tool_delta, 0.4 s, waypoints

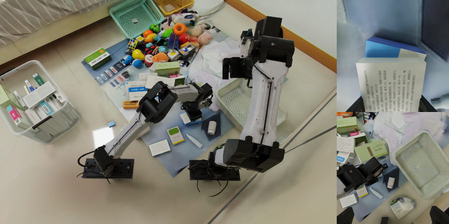R 248 527 439, 3 88 48, 100 -2 -3, 94. L 126 946 482, 2 100 2, 41 1 -91, 63. Camera 998, 0 88 47, 100 0 0

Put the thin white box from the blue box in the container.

R500500500500500500501 L445459377504512497460
